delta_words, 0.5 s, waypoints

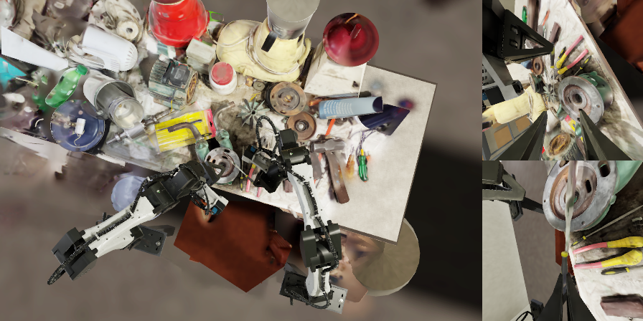R 48 1341 117, -58 78 -23, 47 55 69, 5. L -74 1302 142, 62 72 31, -58 69 -44, 47. Camera 1449, 0 99 14, 100 0 0

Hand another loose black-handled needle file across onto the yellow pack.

R left 19 up 9 near 13 tipnear 4 ccw 2 tipleft 6 close 5 L right 19 up 3 near 7 tipaway 6 cw 7 tipright 1 open 3
